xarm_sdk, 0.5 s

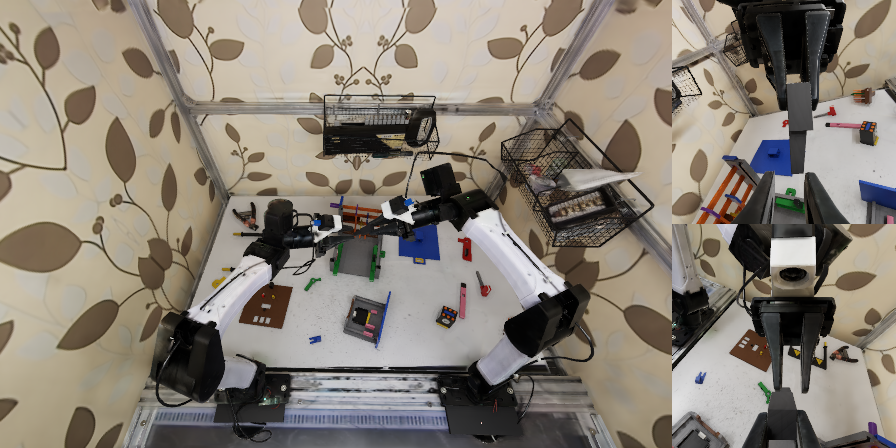R 298 -15 350, -7 93 -35, 94 18 30, 15. L 308 46 314, 20 -97 -13, -93 -14 -35, 22. Camera -127 70 889, 63 1 -78, 1 -100 -1
right.set_servo_cartesian([297.9, -15.1, 350.0, 139.3, -62.3, 138.4])
right.set_gripper_position(139)
left.set_servo_cartesian([308.0, 45.9, 314.5, -110.7, -67.8, -149.4])
left.set_gripper_position(201)

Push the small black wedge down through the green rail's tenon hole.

right.set_servo_cartesian([299.3, -14.2, 347.9, 140.0, -62.6, 137.7])
right.set_gripper_position(0)
left.set_servo_cartesian([299.6, 62.6, 318.6, -111.4, -68.2, -149.2])
left.set_gripper_position(207)
